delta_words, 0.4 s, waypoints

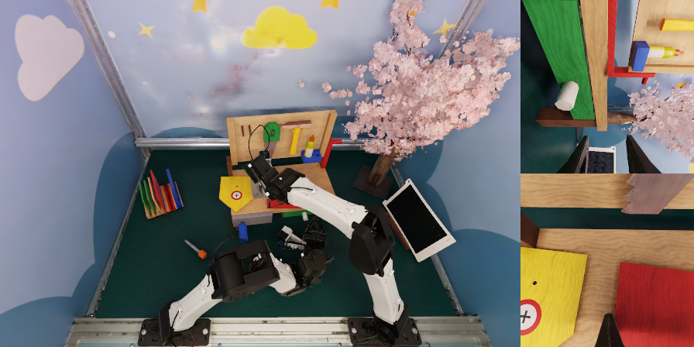R 24 721 540, -9 76 65, 99 0 13, 0. L 191 771 423, 20 0 98, 0 -100 1, 36. Camera 897, 1 77 63, 100 -1 0

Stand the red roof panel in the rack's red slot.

R right 0 tipaway 0 L right 5 up 4 near 3 tipaway 0
